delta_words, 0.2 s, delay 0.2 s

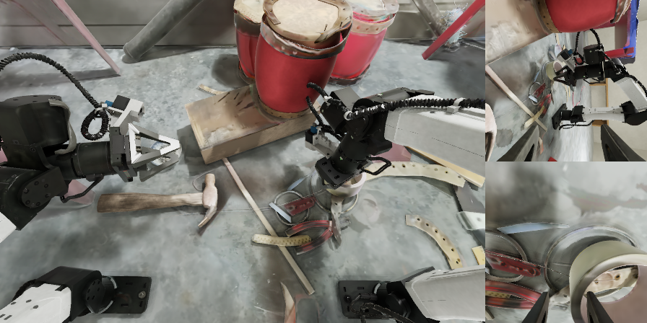R 215 499 197, 0 100 -8, 87 4 50, 37. L -132 339 190, 93 27 26, 30 -95 -10, 61. Camera 562, -1 89 45, 100 1 0

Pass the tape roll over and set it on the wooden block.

R right 5 down 22 away 3 tipaway 3 close 1 L close 1
